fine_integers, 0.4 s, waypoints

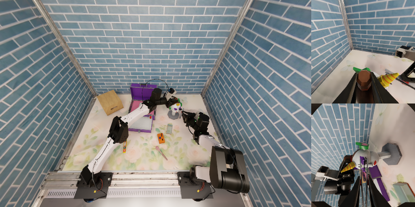R 388 -276 156, 88 39 -26, -25 -9 -96, 19. L 490 -227 196, 31 -93 -21, -95 -32 0, 28. Camera -54 -58 801, 64 -1 -77, -1 -100 1
38834,-27583,15640,-15902,10616,-7830,1887,48969,-22673,19625,16174,-11674,13126,2802

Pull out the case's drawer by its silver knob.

38814,-26286,15563,-15902,10639,-7837,1814,48975,-22678,19625,16154,-11673,13131,2116
